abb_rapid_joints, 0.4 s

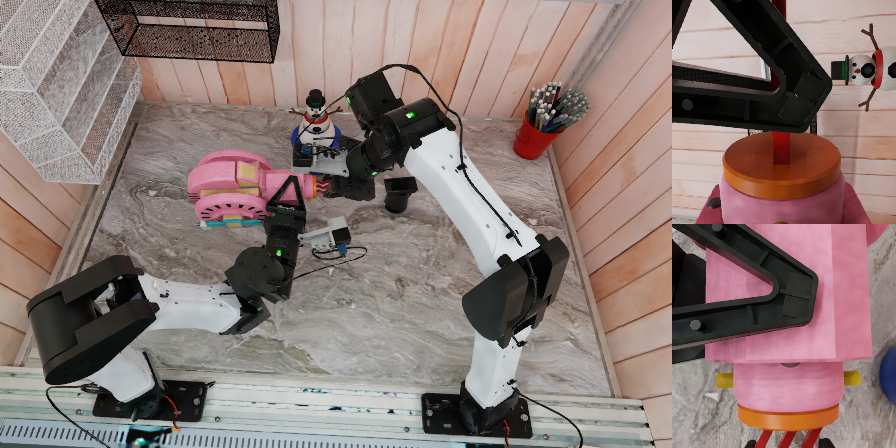R joints 32 110 117 -71 -24 -61, 341 -11 242, 11 54 -83, 98 8 18, 27. L joints -55 94 34 75 -49 105, 330 53 242, 98 -10 17, 17 5 -98, 60. Camera -91 -30 853, 50 1 -86, 4 -100 2
T_ROB_R: MoveAbsJ [32.3,110.3,116.5,-71.3,-23.5,-60.5], vmax, fine, tool0;
T_ROB_R: g_MoveTo 26.8;
T_ROB_L: MoveAbsJ [-54.7,94.4,34.5,75.0,-48.5,104.9], vmax, fine, tool0;
T_ROB_L: g_MoveTo 59.9;

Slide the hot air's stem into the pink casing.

T_ROB_R: MoveAbsJ [32.5,110.8,116.6,-70.9,-23.6,-60.7], vmax, fine, tool0;
T_ROB_R: g_MoveTo 17.4;
T_ROB_L: MoveAbsJ [-54.7,94.9,34.5,75.1,-48.5,105.3], vmax, fine, tool0;
T_ROB_L: g_MoveTo 46.6;
